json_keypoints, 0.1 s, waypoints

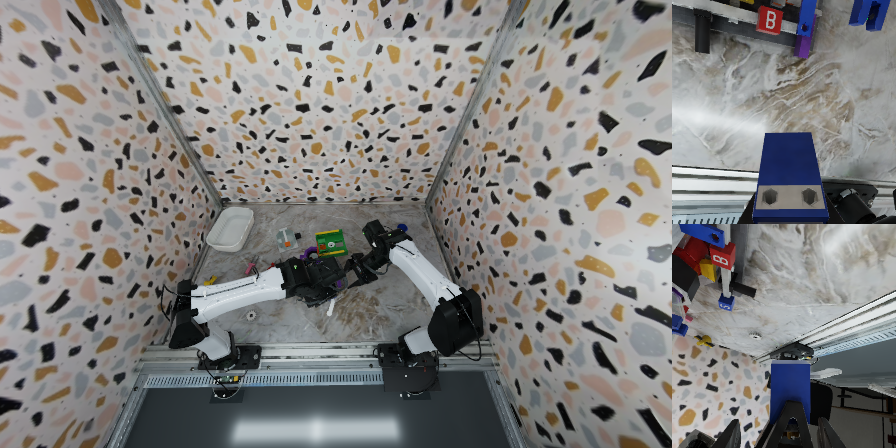R 193 -98 200, -18 66 -73, -87 -45 -19, 46. L 151 -32 179, 22 -28 -94, 36 -87 34, 32. Camera -138 -48 898, 64 -2 -77, -1 -100 1
{"right": {"points": [215.1, -176.6, 287.7, 222.2, -82.6, 206.4, 164.4, -112.7, 193.6]}, "left": {"points": [125.2, 1.6, 291.5, 160.3, -54.3, 188.0, 141.7, -9.0, 170.3]}}

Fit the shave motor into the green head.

{"right": {"points": [210.6, -169.4, 286.7, 216.7, -72.2, 208.9, 158.1, -102.9, 195.2]}, "left": {"points": [128.5, 2.2, 299.5, 162.1, -42.4, 192.8, 155.1, -25.2, 185.3]}}
